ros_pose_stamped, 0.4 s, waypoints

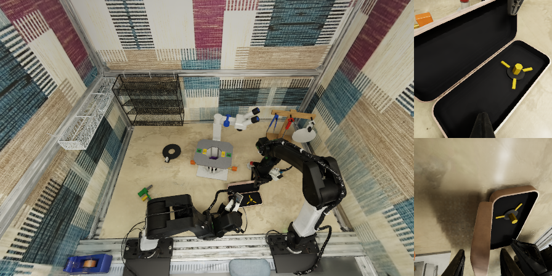R 259 -180 74, -24 32 -92, -97 -9 23, 38. L 165 -81 25, 67 -52 -52, -62 -79 0, 0. Camera -112 56 884, 63 -1 -77, -3 -100 -1
right_pose: {position: {x: 0.2593, y: -0.1799, z: 0.0740}, orientation: {x: -0.711, y: 0.673, z: 0.202, w: 0.032}}
right_gripper: {position: 0.0375}
left_pose: {position: {x: 0.1654, y: -0.0814, z: 0.0254}, orientation: {x: 0.824, y: -0.284, z: 0.464, w: 0.159}}
left_gripper: {position: 0.0000}

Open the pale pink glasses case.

right_pose: {position: {x: 0.2652, y: -0.1904, z: 0.1044}, orientation: {x: -0.715, y: 0.669, z: 0.203, w: 0.029}}
right_gripper: {position: 0.0380}
left_pose: {position: {x: 0.1624, y: -0.0783, z: 0.0381}, orientation: {x: 0.824, y: -0.287, z: 0.462, w: 0.160}}
